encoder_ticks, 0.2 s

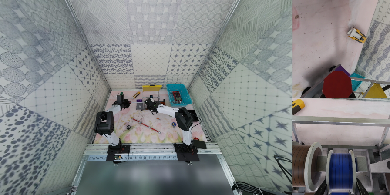R joints 45 116 85 -21 33 31, 425 -8 103, 73 -2 -68, 2 -100 5, 36. L joints 0 98 59 -4 19 -90, 454 249 101, 67 -34 -67, 71 0 71, 18. Camera -113 57 887, 63 -1 -77, -1 -100 0
2566,3373,3015,1810,2421,2401,36,2043,3165,2718,2003,2263,1026,18

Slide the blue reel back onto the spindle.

2556,3352,3016,1819,2403,2405,25,2043,3165,2718,2003,2263,1026,4
